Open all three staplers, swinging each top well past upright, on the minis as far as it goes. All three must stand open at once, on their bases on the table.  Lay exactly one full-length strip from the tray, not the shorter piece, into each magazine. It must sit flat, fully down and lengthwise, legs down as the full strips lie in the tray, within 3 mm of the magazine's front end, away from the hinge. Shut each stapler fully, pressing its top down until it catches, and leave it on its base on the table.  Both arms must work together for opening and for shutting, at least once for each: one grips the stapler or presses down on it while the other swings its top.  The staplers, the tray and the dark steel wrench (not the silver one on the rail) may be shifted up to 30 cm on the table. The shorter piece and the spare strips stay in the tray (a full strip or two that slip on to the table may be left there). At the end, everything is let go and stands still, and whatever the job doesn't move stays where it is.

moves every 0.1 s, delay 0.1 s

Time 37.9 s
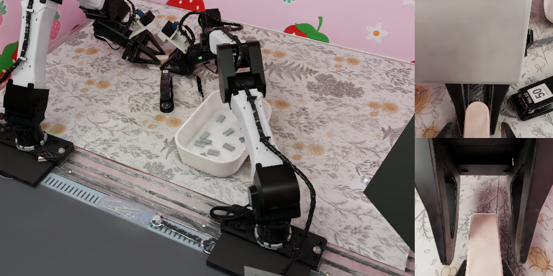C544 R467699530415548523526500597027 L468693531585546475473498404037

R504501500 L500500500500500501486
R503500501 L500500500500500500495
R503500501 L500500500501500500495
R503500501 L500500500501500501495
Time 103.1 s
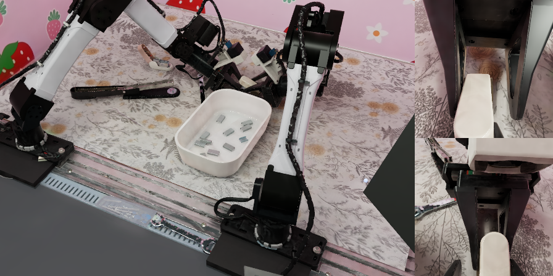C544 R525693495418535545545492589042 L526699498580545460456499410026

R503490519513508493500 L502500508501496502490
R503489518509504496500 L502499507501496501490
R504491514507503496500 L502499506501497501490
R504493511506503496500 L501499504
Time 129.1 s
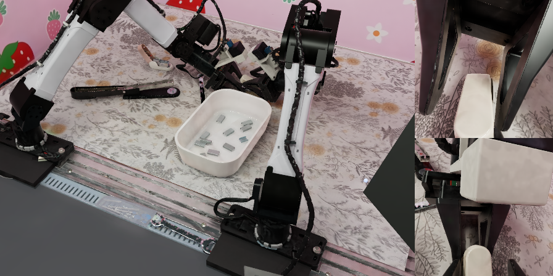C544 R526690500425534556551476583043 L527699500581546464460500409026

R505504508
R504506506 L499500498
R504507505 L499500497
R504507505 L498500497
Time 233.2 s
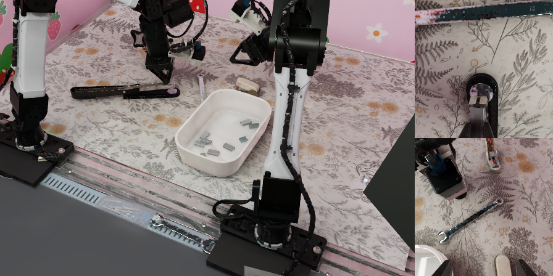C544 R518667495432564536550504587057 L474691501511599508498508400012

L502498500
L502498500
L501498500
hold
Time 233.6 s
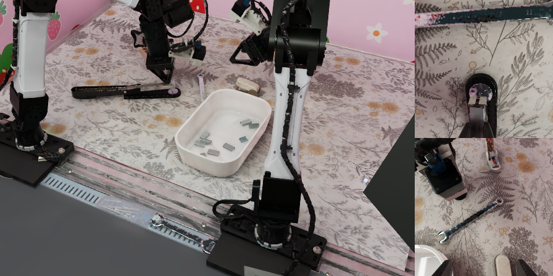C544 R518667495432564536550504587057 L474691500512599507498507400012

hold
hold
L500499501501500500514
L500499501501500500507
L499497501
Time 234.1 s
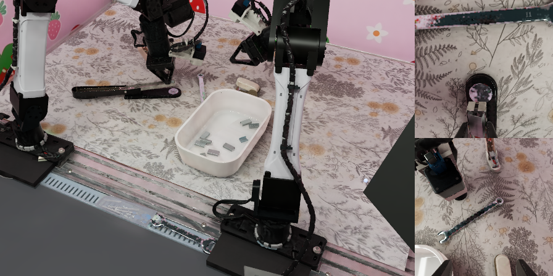C544 R518667495432564536550504587057 L474691500513599507498507400020

L499495501
L499497500501500500480
L498500498500500501480
L497506497500500501495
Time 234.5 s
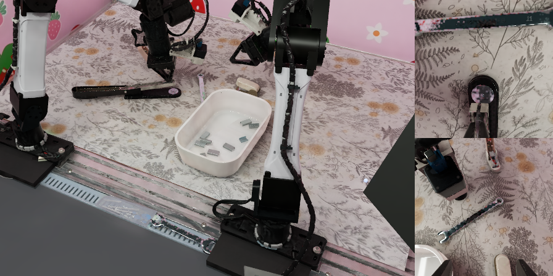C544 R518667495432564536550504587057 L475690501514599508498508400003

L497510498
L497512497
L495514496
L494512496
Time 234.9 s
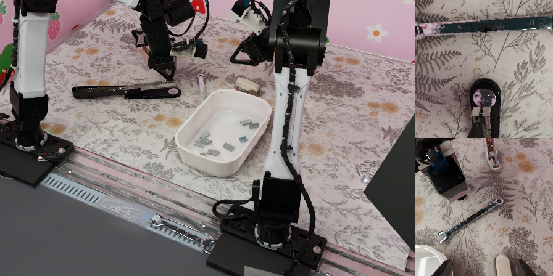C544 R518667495432564536550504587057 L476691501515598508499509400000

L494511496
L495511496
L495510496
L497510496
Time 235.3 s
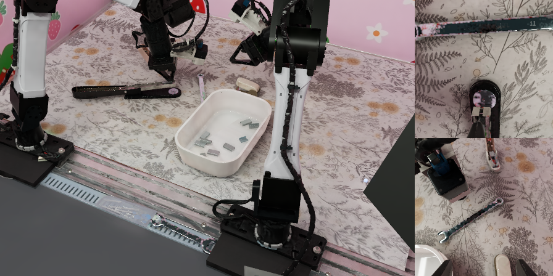C544 R518667495432564536550504587057 L476692501515598508499509400000

L498508496
L499505496
L500503497
L500502498
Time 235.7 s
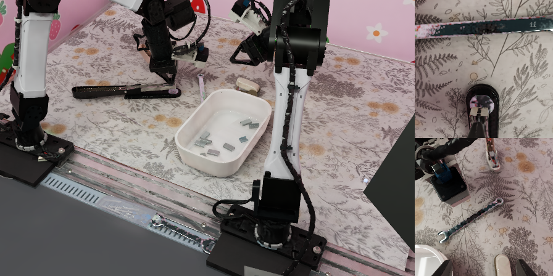C544 R518667495432564536550504587057 L476693501515599508499508400000

hold
L500497499
L500495500
L501492500
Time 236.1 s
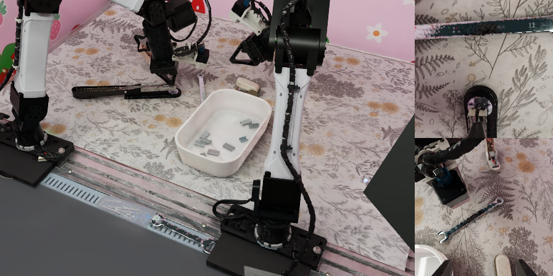C544 R518667495432564536550504587057 L477694500514599508499508400000

L501489500
L501486500
L500484500
L499487500
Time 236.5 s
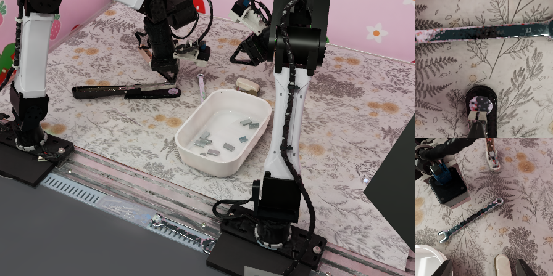C544 R518667495432564536550504587057 L477692500514599507498508400000

L498490500
L499493500
L499493500
L499493500
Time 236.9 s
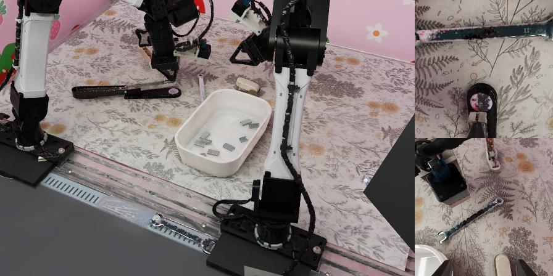C544 R518667495432564536550504587057 L477690500514599507498507400000

L499493500
L499494500
L499495501
L499496501
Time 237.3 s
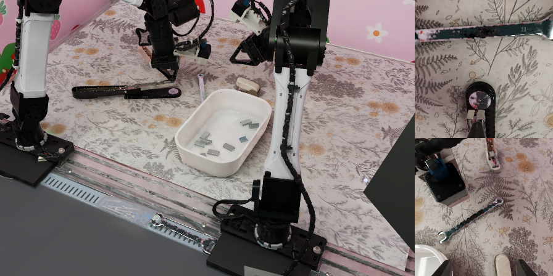C544 R518667495432564536550504587057 L477690500513599507498507400000

L500496501
L500496501
L501496501
L501497501
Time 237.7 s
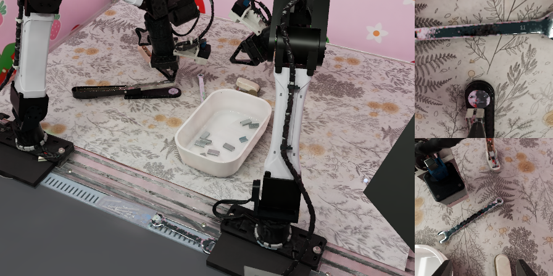C544 R518667495432564536550504587058 L477690500512599506498507400000

L501497501
L501497501
L501497501
L501498501
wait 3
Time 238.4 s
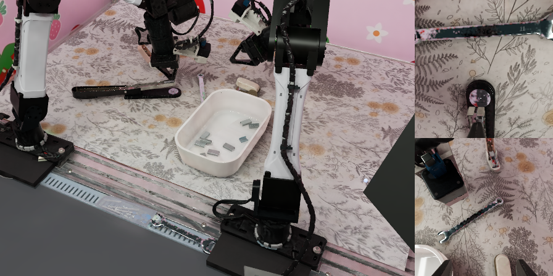C544 R518667495432564536550504587058 L477689500513599507498507400000

L501494501502500498500
L502487502503500496500
R489508506502494503500 L493482505502502493500
R479517512505489505500 L483481507500503491500
R468525516505485505500 L469493506495506490500
R461535516502484505500 L459505505492508491500
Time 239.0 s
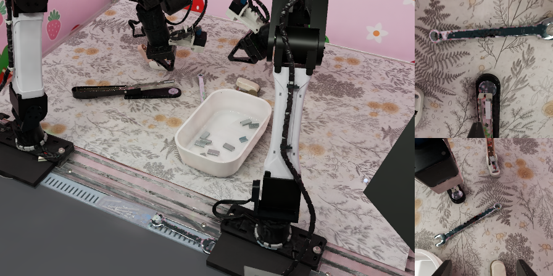C544 R515667497430562536545499589058 L475681502521597510499511401000

R461536513499485504500 L459513501490511491500
R460532511499486503500 L463512497491512489500
R460528509498486501500 L466508496492512486500
R461529505497487500500 L467506496493511485500
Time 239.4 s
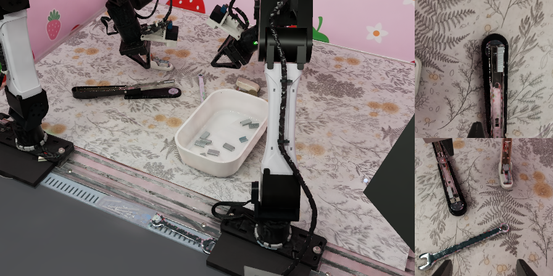C544 R503675503426562527531496595058 L459683505528596502497503400000

R461533498495486502500 L467503496494510483500
R463538491493486503500 L466503495496509481500
R467539489492486504500 L468502493496508481500
R471535484492486508500 L468503490498507480540
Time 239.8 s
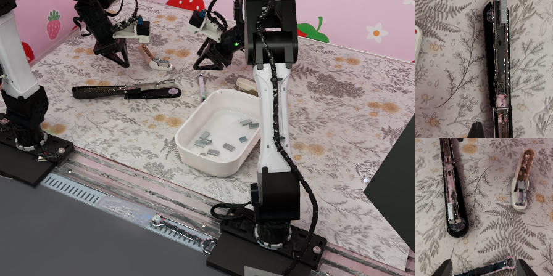C544 R491680506424562518517493598058 L445683507540591498496499400000

R474530481493486512500 L469504488498507478540
R480525480493488513500 L474505485498506480534
R482521481493489513500 L478508483498506478511
R484519482493491513500 L482510480499506478506
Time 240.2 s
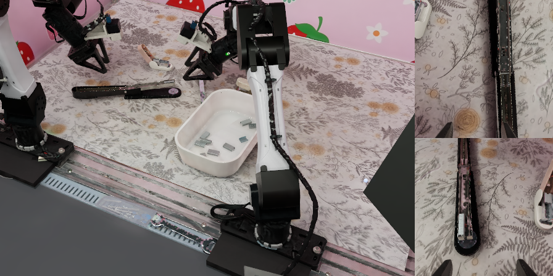C544 R484686503419557507505494600058 L432683508554584499498500400047

R485517483493492512500 L484511479498505479500
R489515485492494510500 L490511480498504480500
R493515487492496507500 L496511480497504480500
R495514489492498506500 L498511479496503482500
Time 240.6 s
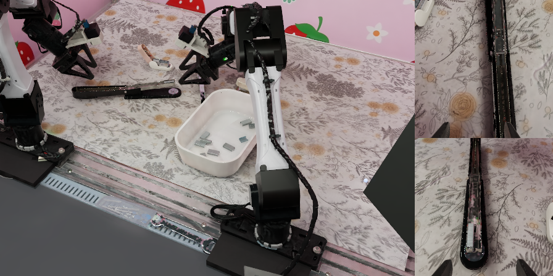C544 R481687502414552502499493600058 L424686506565576500498502400050

R496514490492499505500 L500509481496502483500
R497514490492499505500 L503505483497502485500
R497515490492499504500 L504504483496501485500
R497515491492499503500 L504503482496499485500
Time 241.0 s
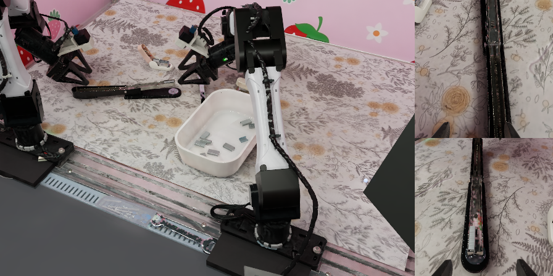C544 R481687501413550501498494600058 L421689504572570501498503400050

R499513492493499502500 L503504482495498485500
R499507494496500501500 L503504481495498485500
R500500497 L505502484496499486500
R500497499 L508500485495500488500
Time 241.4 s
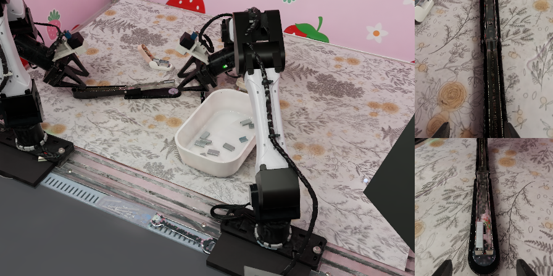C544 R480691499412548498498501600058 L419690503576565503500504400050

R500495501 L510498486495500490500
R500495502 L510498487494500490500
R500495502 L509498486494499491500
R500495501 L509499486493499491500
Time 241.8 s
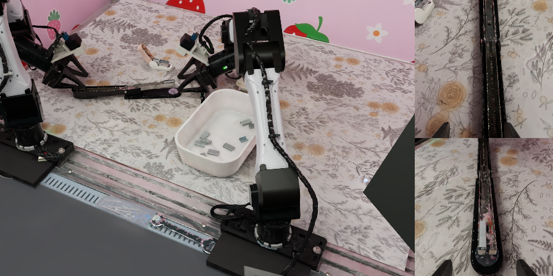C544 R480692499412547497498501600058 L419690502577563503500505400050

R500495501 L508499488494499492500
R500495501 L505498494496499494500
R500495502 L502498497498499497500
R500495502
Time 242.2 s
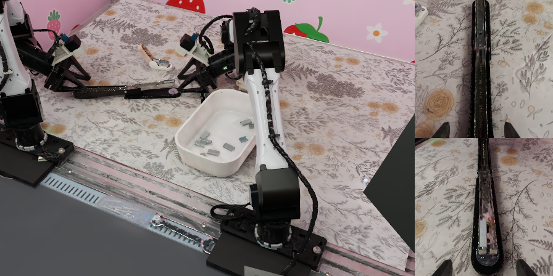C544 R480692498412547497498502600058 L421690499581558500500500400050

R500495502
R500495501
R500496501
hold
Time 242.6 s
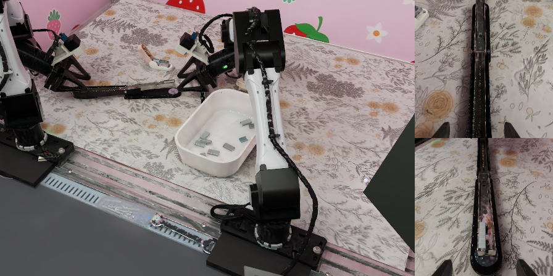C544 R480691499412547498498501600058 L421690499582557500501499400050

hold
R500502500
R500502500
R500502500
R501502500
R501502500
R500502500
R500502500
R501502500
R501502500
R501502500
R500502500
R508487503501503496500 L508492506498504508467
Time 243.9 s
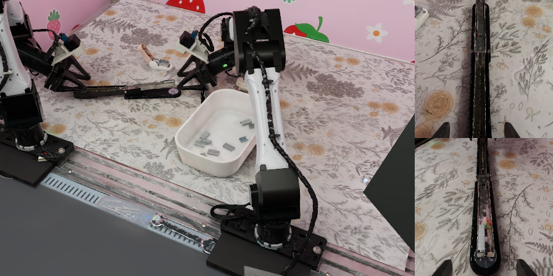C544 R480690499412547498498500600058 L421690499582557500501499400050

R515472507503507492500 L517484512496507515467
R523460508504511490500 L523478516497508518483
R528452508505513490500 L523478517496505519500
R533455509505515490500 L520483512494501519500
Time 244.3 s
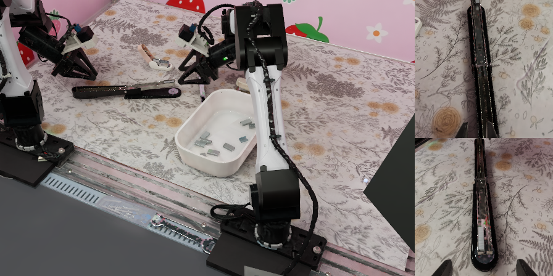C544 R482680499415553504503497600058 L428684502573568492490500401017

R528475509502512493500 L511491508494498514500
R532486505500512494500 L514492509496498515500
R536491502499513496500 L519492510497498516500
R543487500499515496500 L528488514499501518500
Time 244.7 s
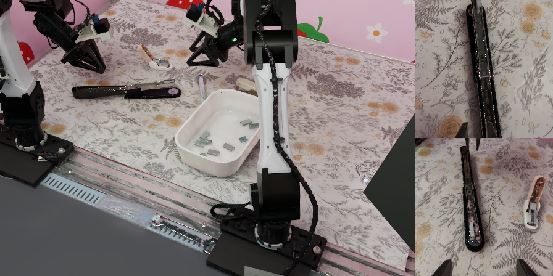C544 R490672499419557514514496599058 L434682503562577487489492401017

R535483504502512497500 L520491514500499513500
R536483504503512498500 L521496513500497514500
R537489499501512499500 L526499510499496516500
R543495494499514499500 L538496511501498518500
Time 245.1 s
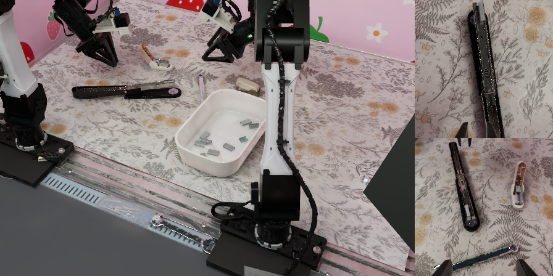C544 R500667499421557522524496597058 L442679505553584485487490401017

R544496496498515498500 L543495511503496518500
R538497497497515497500 L540498508503493518500
R531499497496514496500 L539500505503491519500
R521501498497510497500 L526501506503492514500
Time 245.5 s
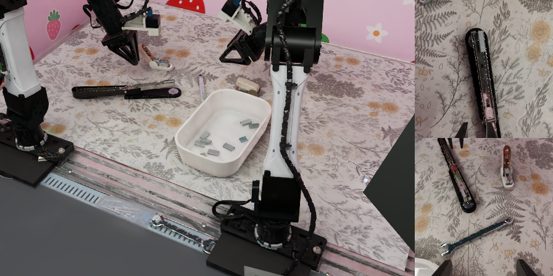C544 R511667495425559530537500593058 L456678504537591484487488402017

R519503499497509497500 L527503504504491514500
R519503500497509497500 L527505500504490514500
R519503499497509496500 L532506498504490515500
R517501500498508496500 L527504499504493511500
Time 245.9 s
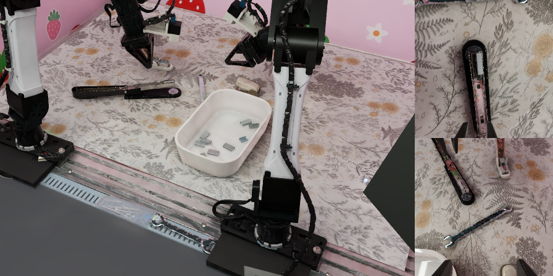C544 R515668494428561532544505590058 L465680501524596486493487401017

R513499502500506497500 L519507503505492508500
R510499503501504497500 L514509506505493506500
R508500503502503498500 L515511506505495505500
R508500503502503498500 L518509505506497503500
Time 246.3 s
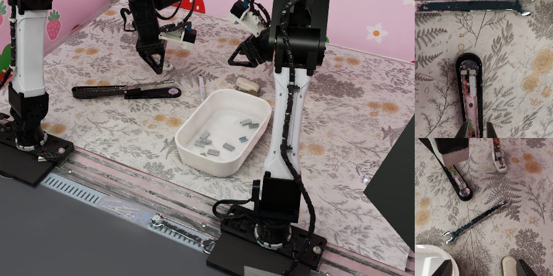C544 R516668493430563533548507588058 L470683499515598487500487401017

R508499503502502498500 L517506506506498502500
R507498504502502498500 L515505508506498500500
R505498503 L514506510506498499500
R502498502 L513507510505499498500
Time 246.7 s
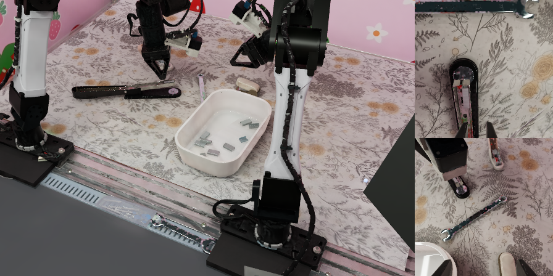C544 R518668493431564535549505587058 L471685497511599488502488401017

R501498501 L513509510505499498500
L512510509505500498500
L511508508504500499500
L509506506504500499500
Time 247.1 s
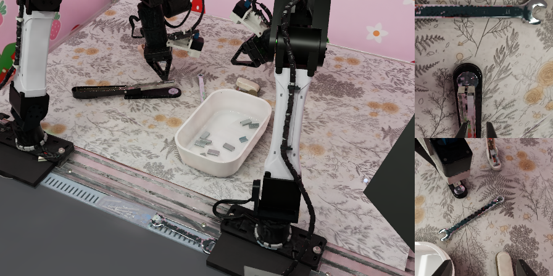C544 R518668494432564536550504587058 L473687498512599489503488401017

L508505506504500499500
L509504506504500499500
L508504506504500499500
L507503505503500499500
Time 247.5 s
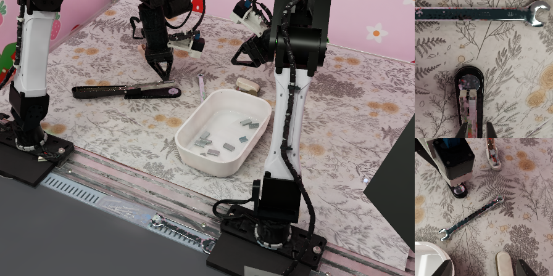C544 R518668494432564536550504587058 L473688499512599490503489401017

L505502504
L503500503
L502499502
hold
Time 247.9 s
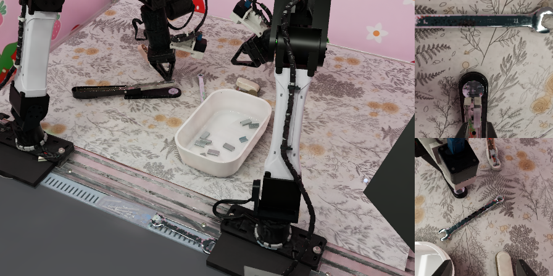C544 R518668494432564536550504587058 L475688500513599492503492400017

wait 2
L500502500
L500505500500501500500
L500507500
L499509499
L498509499
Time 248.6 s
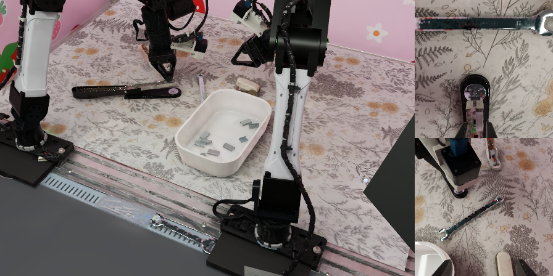C544 R518668494432564536550504587058 L475689500514599493503492400017

L497508498
L497506498
L497505498
L497504498
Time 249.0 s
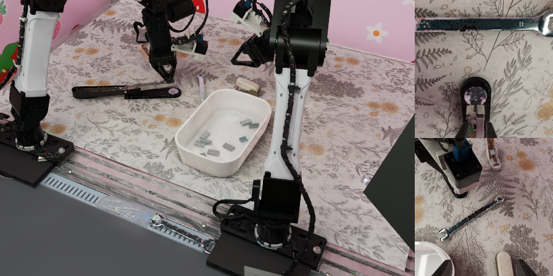C544 R518668494432564536550504587058 L476690500514599493503492400017

L496504498
L497503498
L498502499
hold
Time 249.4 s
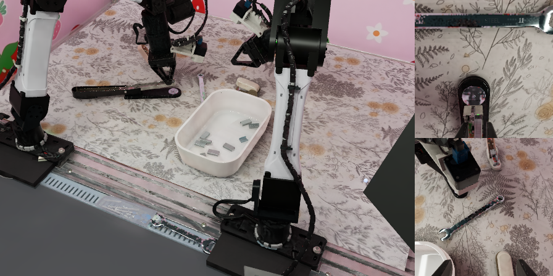C544 R518668494432564536550504587058 L475691500513599492503492400017

hold
L499500500500501500495
L500500499500501500495
L500500499500501500495
L500500499500501500495
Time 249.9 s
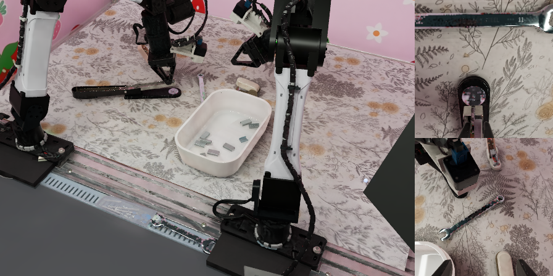C544 R518668494432564536550504587058 L475691500513599492502492400012

L500499500500500500495
L500499500500500500495
L500499500500500500495
L500499500500500500495
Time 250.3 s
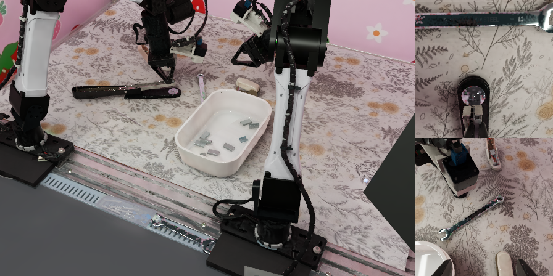C544 R518668494432564536550504587058 L475692500513599492502492400005

hold
hold
L500499500500500500508
hold
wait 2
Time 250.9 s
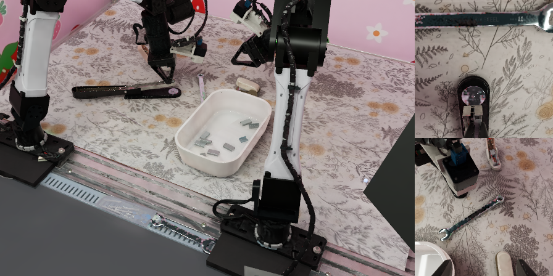C544 R518668494432564536550504587058 L475692500513599492501492400005

L500498500
L499497501
L499494501
L499492502
L499488502
L499485502
L500480503
L500478504
L500480503
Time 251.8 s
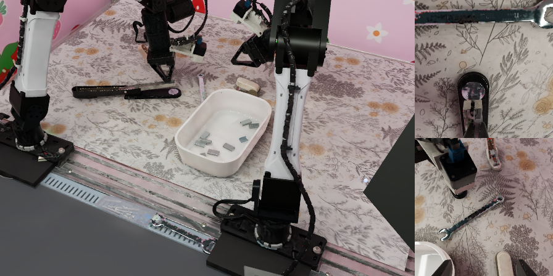C544 R518668494432564536550504587058 L474690499511599491501491400005

L500483503
L500486503502499498500
L501486504502499497500
L502486505502499497500
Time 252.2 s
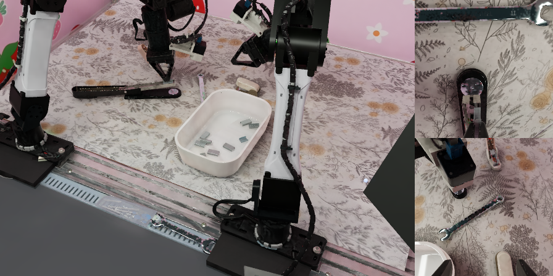C544 R518668494432564536550504587058 L474689499510599490501490400005

L502486505503499497500
L502487505502499497500
L501492503
L500497502
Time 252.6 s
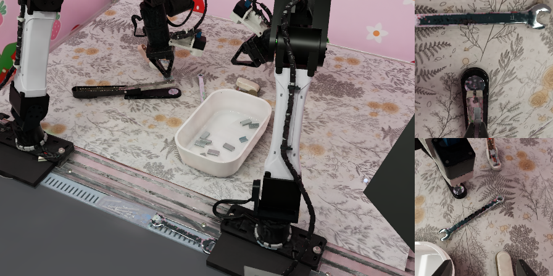C544 R518668494432564536550504587058 L474686500513599492501492400005

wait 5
R510495495499505499500 L508494490500503498500
R521491490499511498500 L517486479500506496500
R525489487499513497500 L520483476500507496500
R527487484499515496500 L526477471500507494500
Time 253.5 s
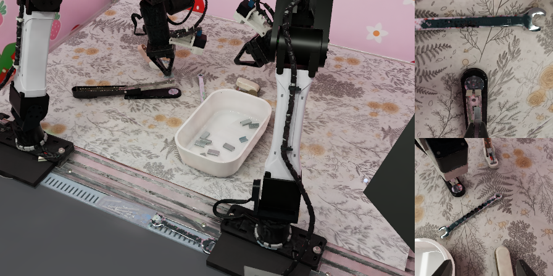C544 R522667492434564538554505584058 L476684498513599492498493400005

R526487485499516496500 L527475470500507493500
R527491484498517496500 L528474468499506492500
R521496488498514497500 L521480475499504494500
R522497488499514497500 L525481477499503494500
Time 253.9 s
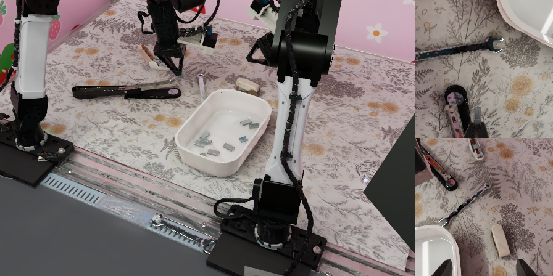C544 R529662487441566547565505576058 L484677489518598492488494401005

R522498486499515496500 L529482478499502494500
R525497482498517496500 L536481476499501493500
R521495488500514496500 L529489479499501494500
R521495488500514497500 L530497479498499496500
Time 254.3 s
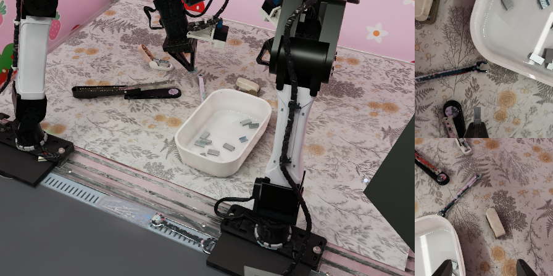C544 R535660482449568553575505566058 L492669483526596493484497401005

R521499486500515497500 L534503481498498497500
R524500482499517497500 L544501481499497496500
R519499487500514497500 L535502485499497497500
R520497488501514497500 L531511481500498501500
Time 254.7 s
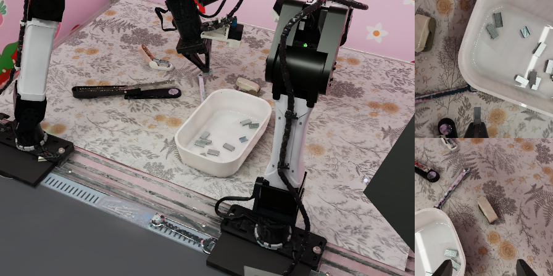C544 R541658477457569558583504556058 L502667476530595492483497401005

R521500485500516497500 L529520479501498504500
R524502480500518497500 L532527476502499507500
R525500478500520497500 L521538475503501512500
R526499478501521497500 L509545477503502517500
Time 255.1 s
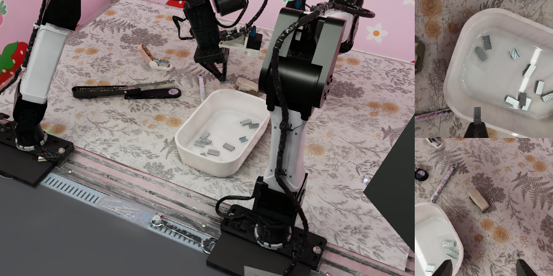C544 R546657471466569564590504544058 L511670469528596493482498402005

R524501482501519497500 L499544485504501518500
R524503481502520497500 L495546489504501517500
R524504479502521498500 L492548492505502516500
R522504481502519498500 L493544493504502513500
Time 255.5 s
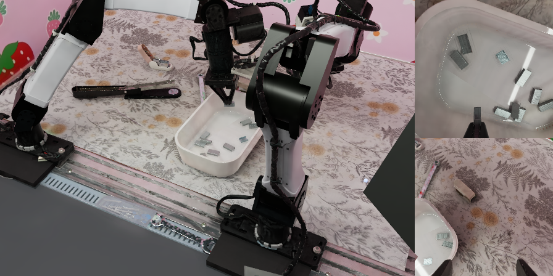C544 R551657464478569569596503528058 L512682462513599494478497402005

R524502479503521497500 L496542496504501509500
R525504478503522497500 L498537496503501505500
R521505482502519498500 L499530498502500503500
R520504484503518498500 L499529499
